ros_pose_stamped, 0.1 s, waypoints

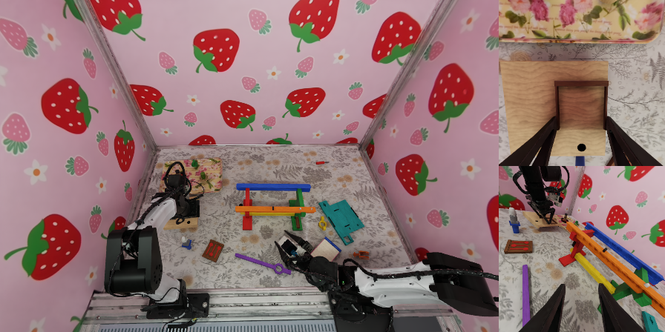R 172 -48 147, 79 57 -21, 60 -70 39, 48. L 323 314 66, 33 -1 -94, 7 -100 3, 68. Camera -107 71 893, 63 -1 -78, -2 -100 0
right_pose: {position: {x: 0.1723, y: -0.0485, z: 0.1466}, orientation: {x: -0.678, y: -0.382, z: -0.624, w: 0.068}}
right_gripper: {position: 0.0476}
left_pose: {position: {x: 0.3229, y: 0.3136, z: 0.0661}, orientation: {x: 0.985, y: 0.037, z: 0.168, w: 0.010}}
left_gripper: {position: 0.0676}

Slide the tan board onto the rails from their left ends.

right_pose: {position: {x: 0.1722, y: -0.0484, z: 0.1466}, orientation: {x: -0.678, y: -0.381, z: -0.625, w: 0.065}}
right_gripper: {position: 0.0483}
left_pose: {position: {x: 0.3250, y: 0.3150, z: 0.0679}, orientation: {x: 0.984, y: 0.035, z: 0.172, w: 0.000}}
left_gripper: {position: 0.0268}
